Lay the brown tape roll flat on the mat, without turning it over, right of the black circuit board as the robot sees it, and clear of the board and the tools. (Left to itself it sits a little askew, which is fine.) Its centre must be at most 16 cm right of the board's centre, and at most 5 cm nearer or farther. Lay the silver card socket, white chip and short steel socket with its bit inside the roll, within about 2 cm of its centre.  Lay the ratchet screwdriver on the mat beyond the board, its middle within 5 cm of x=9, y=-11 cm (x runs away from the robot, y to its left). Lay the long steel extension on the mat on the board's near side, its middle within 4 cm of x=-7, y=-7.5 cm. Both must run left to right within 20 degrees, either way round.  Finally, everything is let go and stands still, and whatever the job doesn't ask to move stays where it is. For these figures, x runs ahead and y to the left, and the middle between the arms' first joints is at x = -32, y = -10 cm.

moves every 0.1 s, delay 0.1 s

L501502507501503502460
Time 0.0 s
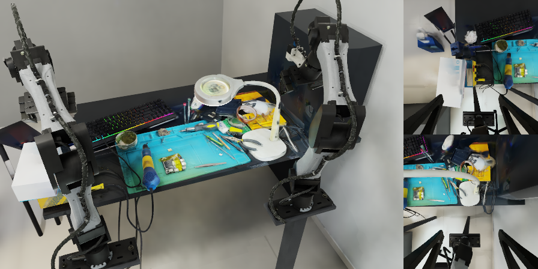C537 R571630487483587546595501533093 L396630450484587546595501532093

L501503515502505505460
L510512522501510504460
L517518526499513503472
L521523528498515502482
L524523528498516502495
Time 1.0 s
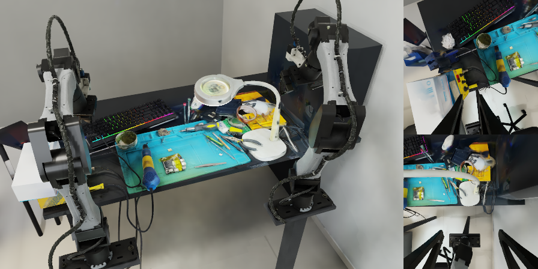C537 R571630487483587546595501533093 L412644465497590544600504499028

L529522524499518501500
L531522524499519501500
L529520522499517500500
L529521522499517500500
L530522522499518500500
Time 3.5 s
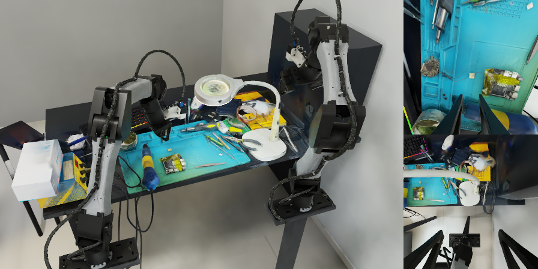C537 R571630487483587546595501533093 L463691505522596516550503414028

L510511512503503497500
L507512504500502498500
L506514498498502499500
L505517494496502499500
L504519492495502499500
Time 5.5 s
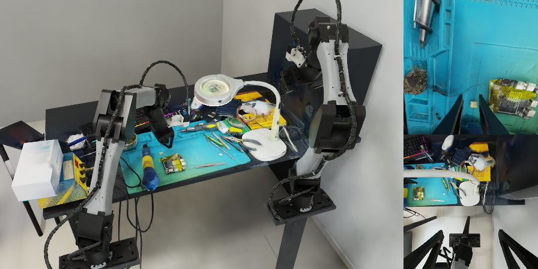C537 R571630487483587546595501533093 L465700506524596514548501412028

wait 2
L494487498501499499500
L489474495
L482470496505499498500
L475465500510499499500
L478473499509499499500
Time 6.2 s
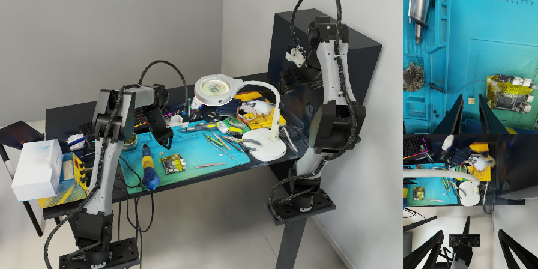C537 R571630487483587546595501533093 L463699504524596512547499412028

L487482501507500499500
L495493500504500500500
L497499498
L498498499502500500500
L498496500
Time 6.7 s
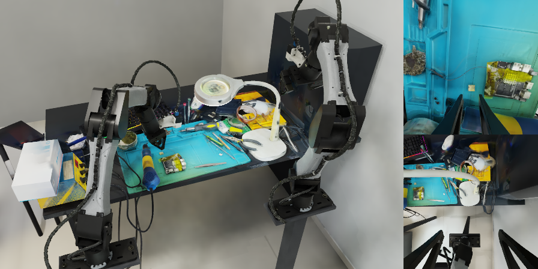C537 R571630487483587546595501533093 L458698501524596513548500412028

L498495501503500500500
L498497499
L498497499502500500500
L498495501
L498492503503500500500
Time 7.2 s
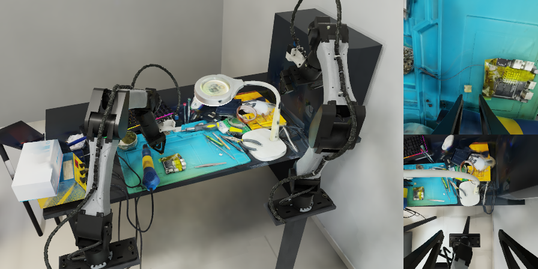C537 R571630487483587546595501533093 L458700499523597511548499412028

L498492504503500500500
L498491504503500500500
L498491504503500500500
L498491503503499500500
L499492503503499500500
L498492503503499500500
L498492503503499500500
L499493502
L498496502
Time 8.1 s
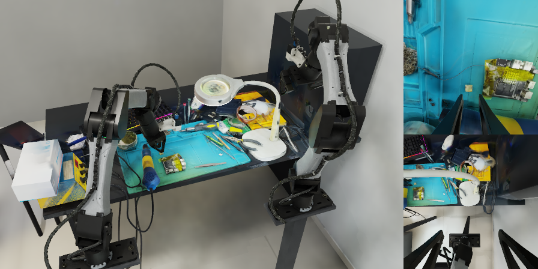C537 R571630487483587546595501533093 L458699500524596513547501412027

hold
L498502500
L499502499
hold
hold
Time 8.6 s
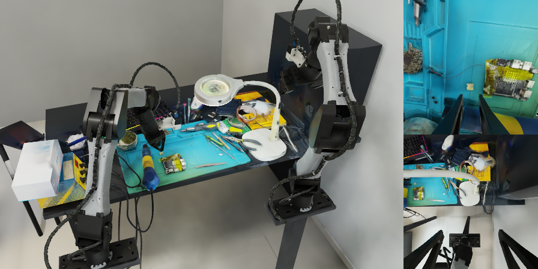C537 R571630487483587546595501533093 L458698500524596514547501412027

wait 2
L502506504500499502500
L504510508500499504500
L505513510500499505500
L505514510500499504500
L505519504498500503500
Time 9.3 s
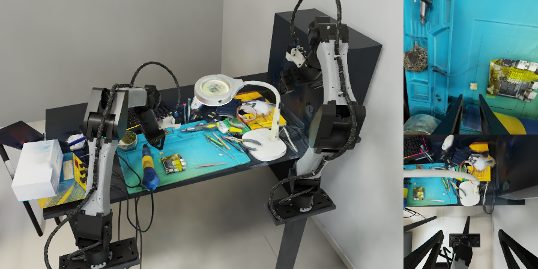C537 R571630487483587546595501533093 L457698502520597517549505413027

L503521500497500502500
L502521499496501501500
L503522497496501500500
L503524495495501500500
L503524494495502500500
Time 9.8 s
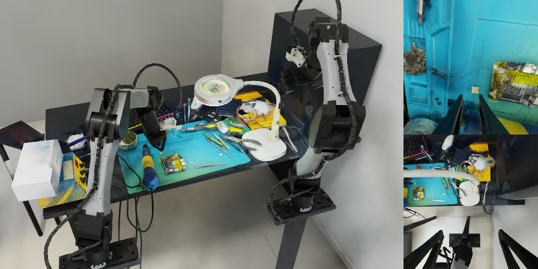C537 R571630487483587546595501533093 L458700503519597516549505413027

L503523494495502500500
L503522494495502500500
L503520495495501500500
L503519495495501500500
L503518495495502500500
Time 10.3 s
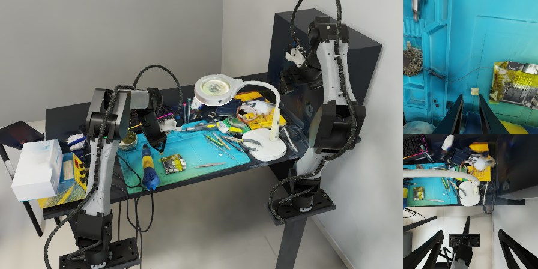C537 R571630487483587546595501533093 L457702502519597515549504413027

L503515496496502500500
L503507498
L503505498
L503504498
L503504498499501499495
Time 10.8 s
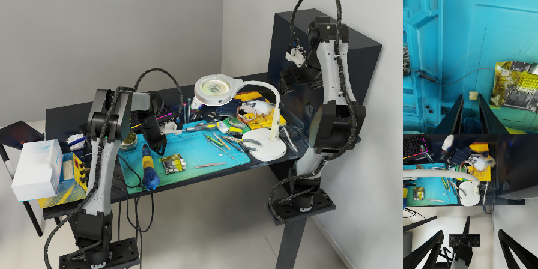C537 R571630487483587546595501533093 L457705502518597513549503413027

L503504498499501499495
L502504499499500499493
L502504500500500500493
L501504500500500500493
L500504502500500500493
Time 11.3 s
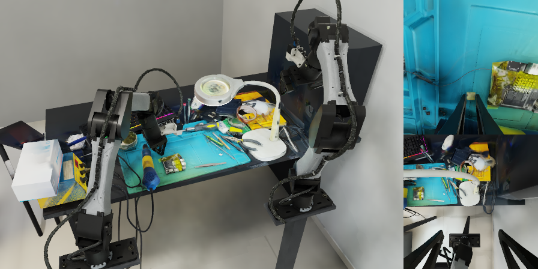C537 R571630487483587546595501533093 L458705501520597511548500412016

L500504502501500501493
L499504502501500501494
L499504501500500501495
L499504501500500501495
L499504501500500501495
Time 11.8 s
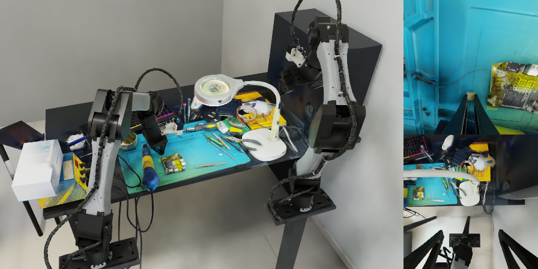C537 R571630487483587546595501533093 L458705501520597511548501412013

L499504501500500501506
L499504501
L499504501
L499504501
L499504501
L499504501
L499504501
L499504501
L501484500502500499500
L503463499504500497500
L512443510510498492500
L521424521516497487500
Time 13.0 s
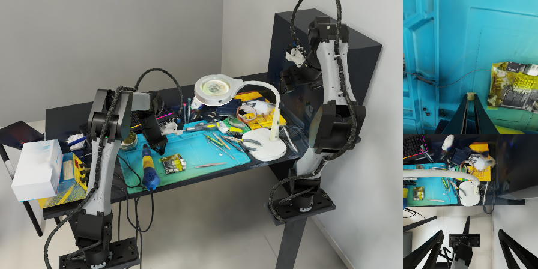C537 R571630487483587546595501533093 L459704501521597511548500412013

L519426522517497488500
L526430521517497488500
L532442515515497488500
L538449513514497488500
L543456510513498487500
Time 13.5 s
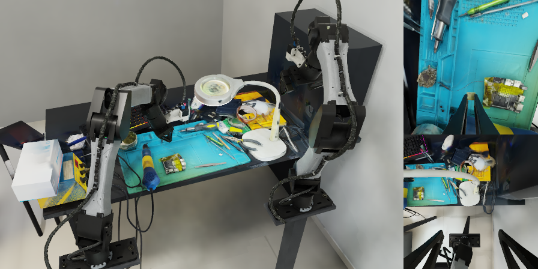C537 R571630487483587546595501533093 L470692505531592522548505413013

L544461508512497487500
L541465506511497487500
L536478503508497489500
L533488503506497490500
L531497503505497491500
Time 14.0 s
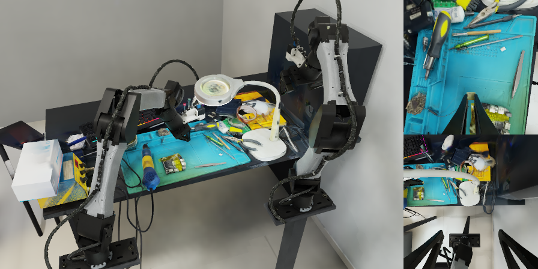C537 R571630487483587546595501533093 L486692505541587527548505412013

L521496505504497493500
L518505502502497496500
L515509500501497499500
L513509499501497500500
L508508499500497500500
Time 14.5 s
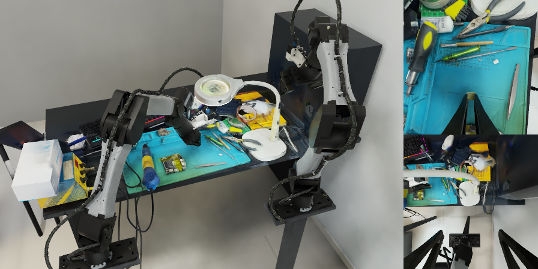C537 R571630487483587546595501533093 L495699503544586526547503412013

L503506501500497500500
L498503503
L497502503501497500500
L497500502501498500500
L498499503
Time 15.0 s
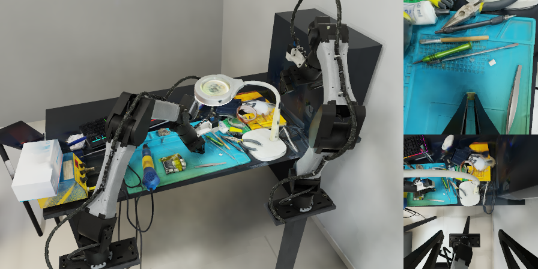C537 R571630487483587546595501533093 L497704501543587524547501412013

L498499503501498500500
L497500502
L497501501500498501500
L496501501
L495501500
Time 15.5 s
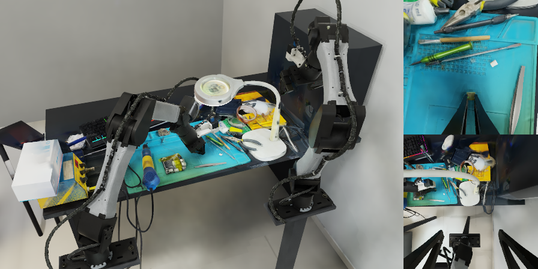C537 R571630487483587546595501533093 L497705502544587524547501412013

L496501500
L496501500
L496501500
L496501500
L496501500
L496501500
L496501499
L497501499
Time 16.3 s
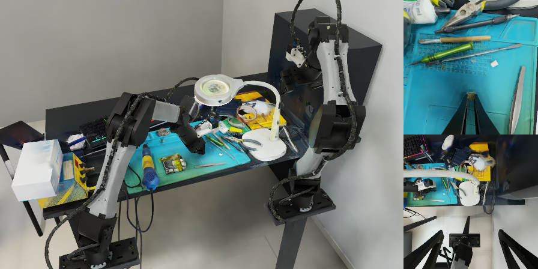C537 R571630487483587546595501533093 L497705502544587524548501412013

L497501499
L497501499
L497501499
L498501498
L498501498499500501514
L498501498499500501508
L499501498
L500500497
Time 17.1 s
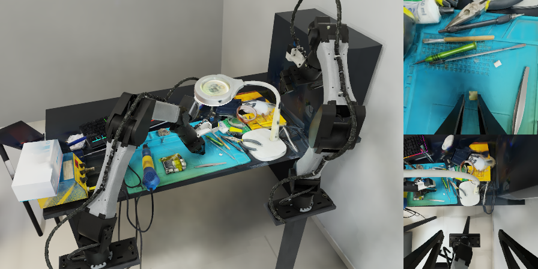C537 R571630487483587546595501533093 L497705503542587526548502413022

L500501496
L500500496
L500500497
L500500497
L500500497
L500500497
L500500498
L499500498
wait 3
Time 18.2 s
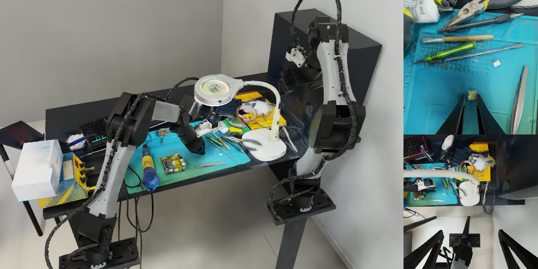C537 R571630487483587546595501533093 L497705502542587525548502412021

hold
L508477504504502494500
L515453509510503487500
L513441514514502482500
L510428520518500478500
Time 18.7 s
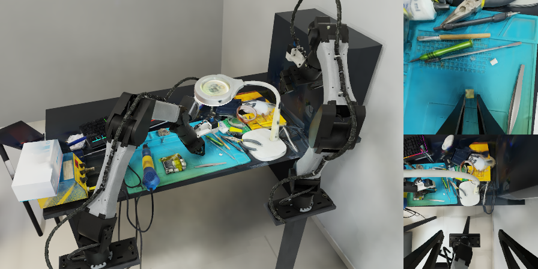C537 R571630487483587546595501533093 L497704499544587522547498412021

L511430527520500479500
L509429535524494479500
L509432535527490479500
L516438526526487479500
L524436524527484478500
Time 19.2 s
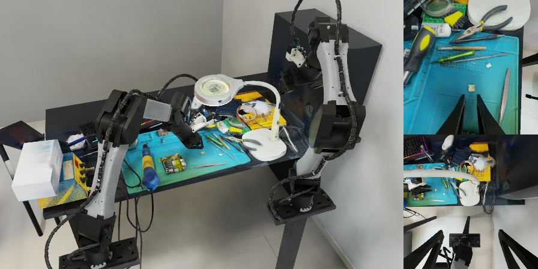C537 R571630487483587546595501533093 L496696501553578533554499416021

L528437524528481477500
L530438521528479477500
L528439521527477477500
L525437522526475476500
L523449521523474478500
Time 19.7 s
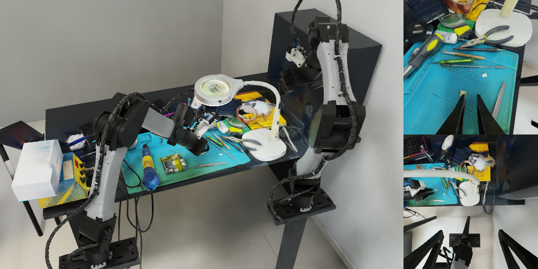C537 R571630487483587546595501533093 L503697498551567554571502430021

L520461519520474481500
L516463519518478483500
L519467518515485486500
L522472516511490488500
L524474514509494489500
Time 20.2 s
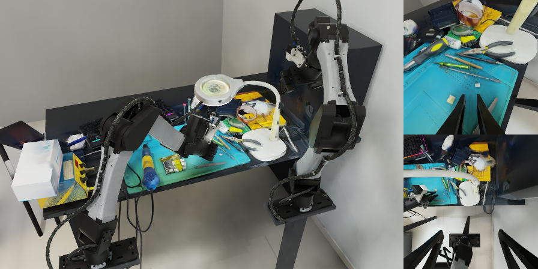C537 R571630487483587546595501533093 L509697496544560567583502444021

L526470515509496489500
L526467514510497489500
L521466515510497490500
L514470515510498491500
L510473515510498491500
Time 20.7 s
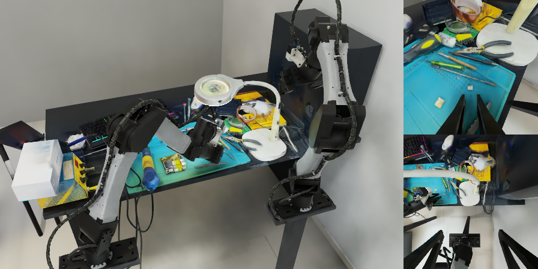C537 R571630487483587546595501533093 L513699495542561567584500446021

L509474514510498492500
L509476513510499492500
L508477512510499492500
L508477512510499492500
L508476512510499492500
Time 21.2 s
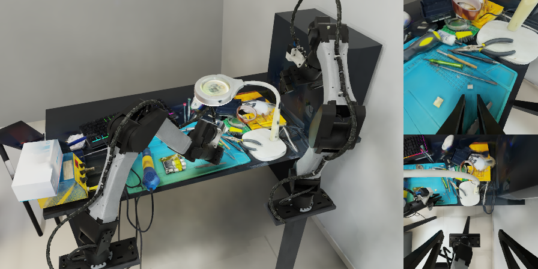C537 R571630487483587546595501533093 L513701495542562566585500447021

L509474514511499492500
L510472514511499491500
L510472514511499491500
L510471514511499491500
L510471515511499491500
L509473514510499492500
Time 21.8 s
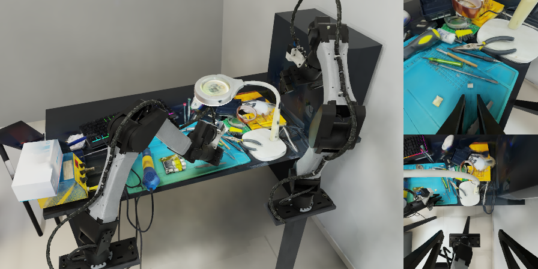C537 R571630487483587546595501533093 L513701495542561567585500447021

L508475512509499493500
L507478510508499494500
L506482508506500495500
L505485506505500496500
L503490503503500497500
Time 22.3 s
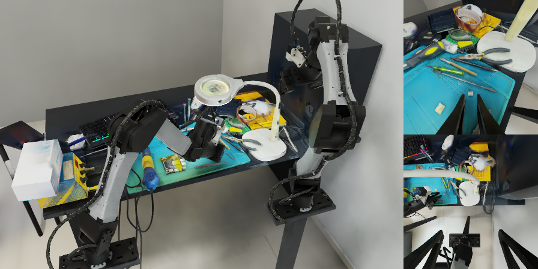C537 R571630487483587546595501533093 L515697498544554571585500447021

L502493501
L501495501
L500497500
L500498499
L500498499
L500498500
L500498500
L500498500
L500498499
L500498500
L500498499
hold
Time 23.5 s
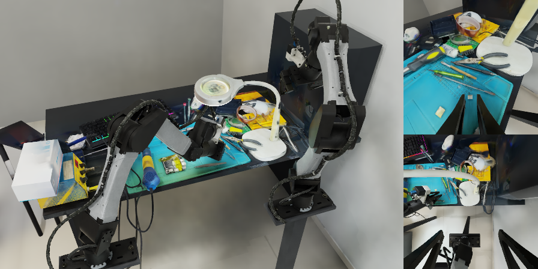C537 R571630487483587546595501533093 L515695498545552572585499447021

hold
hold
L499502499
L499502499
L498514496495501503500
L497523493492502505500
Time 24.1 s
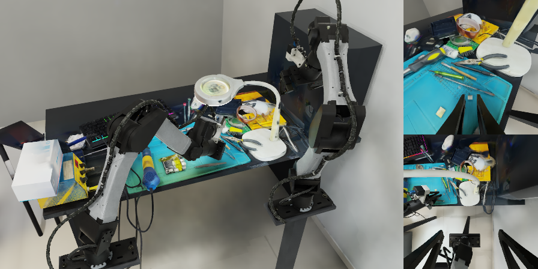C537 R571630487483587546595501533093 L515695498545553572585499448021

L497529491489502506500
L499530491489503506500
L501525494492502504500
L502522501494501503500
L502521506495500502500
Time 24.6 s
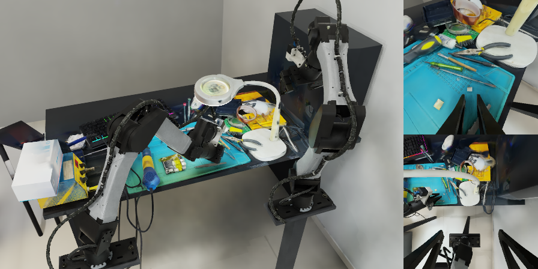C537 R571630487483587546595501533093 L514699496543560568585499447021

L502521509496499501500
L500521509496499501500
L498522510496499501500
L498520509496499501500
L501520506497500502500
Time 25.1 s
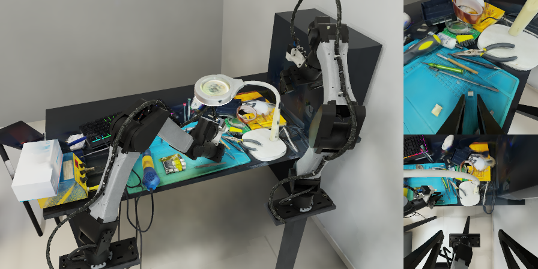C537 R571630487483587546595501533093 L514700498542561567585498448021

L504520502499501503500
L504520500499501503500
L503519500499501503500
L502517501
L502516502
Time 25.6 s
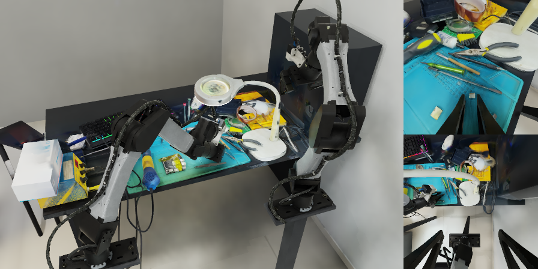C537 R571630487483587546595501533093 L514701499542561567586498448021

L502516502
L502516502
L502513501
L502506501
L501503500
L500502500
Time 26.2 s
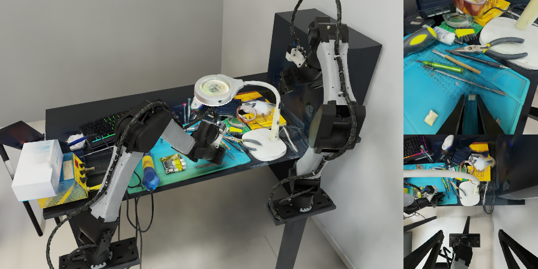C537 R571630487483587546595501533093 L515705499541562567585499448021

L500502499
L499502499
L499502499
L499502499
L499502499
L499502499
L499502499
L499502499
L499502499
L499502499
L499502499
L499502499
L499502499
L499502499
L499502499
L499502499499500500495
L499502499499500500495
L500502499499500500493
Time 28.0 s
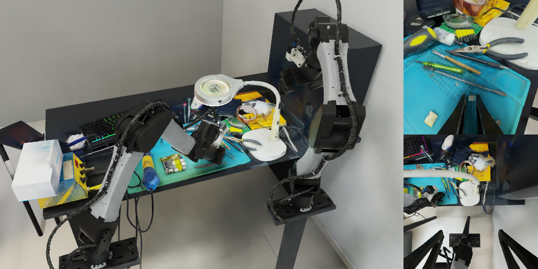C537 R571630487483587546595501533093 L515705500541562567585500448018

L500502499499500500493
L500502499499500500494
L500502499499500500495
L500502499499500500495
L500502499499501500495
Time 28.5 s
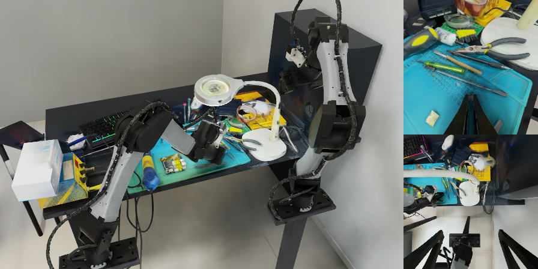C537 R571630487483587546595501533093 L515705500540562567586501448010

L500502499499501500495
L500502499499501500506
L501501498
L501502498
L501501498
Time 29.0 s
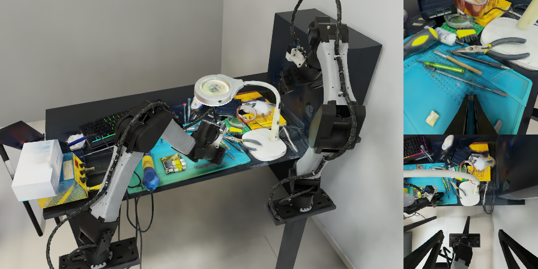C537 R571630487483587546595501533093 L515705500540562567586500448010

L501502498
L501501498
L500501499
hold
hold
hold
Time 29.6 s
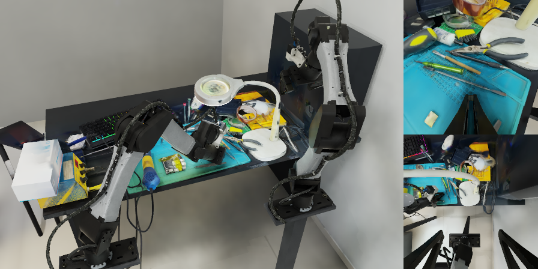C537 R571630487483587546595501533093 L515705500541562567585500448010

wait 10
L504477504505500496500
L508453510510499492500
L508445511514499489500
L508437512518499487500
L507425514524498483500
L508427516523498484500
L509418516527498481500
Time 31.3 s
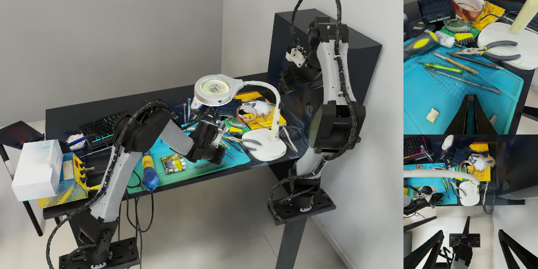C537 R571630487483587546595501533093 L515701499545557569584498447010

L509425516524498483500
L501441506519505488500
L494455498513511492500
L484465495507514497500
L476468500504513499500
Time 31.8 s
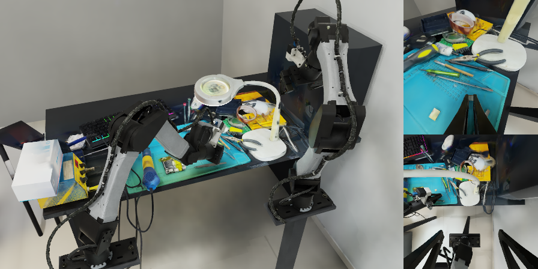C537 R571630487483587546595501533093 L514699495554552566579497438010

L475463506503515501500
L477462506502517502500
L473467505501517505500
L470469507500517507500
L473477514501511508500
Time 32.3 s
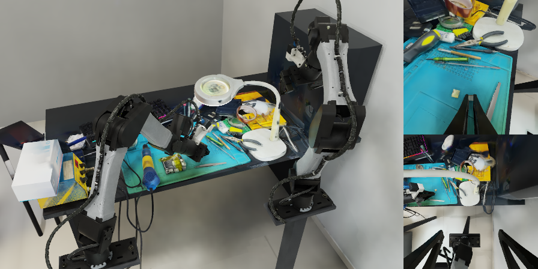C537 R571630487483587546595501533093 L501699495559563550568494427010

L479483519503506508500
L485489520505503508500
L490493518506501507500
L494499515505500505500
L497499513506500503500
